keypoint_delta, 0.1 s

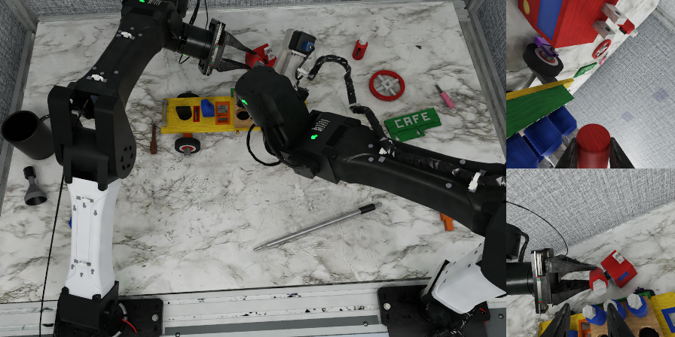R 15 561 416, -13 37 92, 89 45 -6, 32. L -17 640 504, 90 43 -2, 33 -66 68, 27. Camera 790, -1 93 38, 100 1 0

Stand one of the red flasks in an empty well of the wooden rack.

R500502499496500500504504500 L500474496495506480513472519
